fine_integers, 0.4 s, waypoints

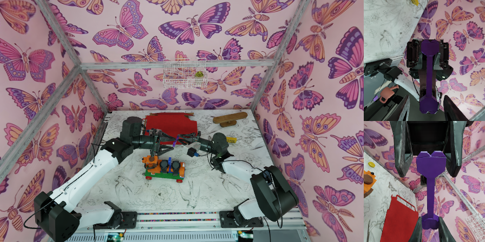R 301 -15 281, 30 95 8, 48 -22 85, 21. L 247 19 317, 12 -94 -33, 49 -23 84, 45. Camera -107 -27 906, 63 0 -77, -1 -100 -1
30059,-1466,28100,-8399,-18341,-21655,2123,24721,1891,31738,18260,5624,-2390,4510

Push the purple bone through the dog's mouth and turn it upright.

30085,-1470,28120,-8429,-18334,-21672,0,24661,2026,32132,18370,5587,-2237,4556
